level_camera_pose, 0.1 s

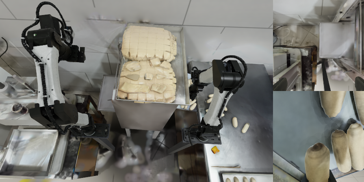R 323 961 446, -31 95 -1, 73 23 -64, 21. L -297 560 471, 0 89 45, 100 2 -4, 94. Camera 1047, 0 89 46, 100 0 0
R581740361469595499573523436021 L426640368500589545600502496094

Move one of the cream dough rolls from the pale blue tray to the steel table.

R581740362469595499574523436021
